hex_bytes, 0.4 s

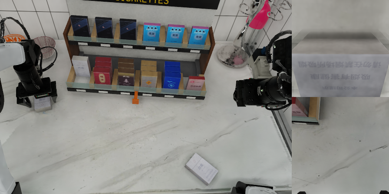R 317 521 399, -1 87 50, 100 -1 3, 70. L -344 722 498, 0 100 -1, 95 0 30, 83. Camera 742, 4 80 59, 100 -5 0

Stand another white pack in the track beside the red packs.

8008008008008008003E88977F773781556880615F
